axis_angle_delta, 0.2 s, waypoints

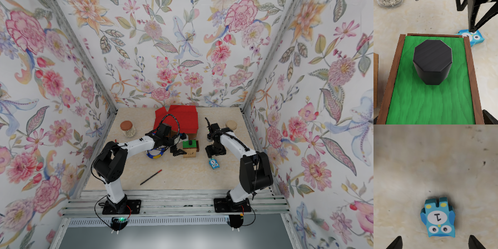R 268 -227 79, 1 5 -100, 27 -96 -4, 66. L 318 -42 103, 4 -81 -58, -100 -6 2, 88. Camera -121 -50 881, 63 -1 -78, -2 -100 0

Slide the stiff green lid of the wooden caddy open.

right position: 1.4 0.4 2.0; rotation: 0.36 -0.88 -0.30 11.8; gripper: 6.6
left gripper: 8.8
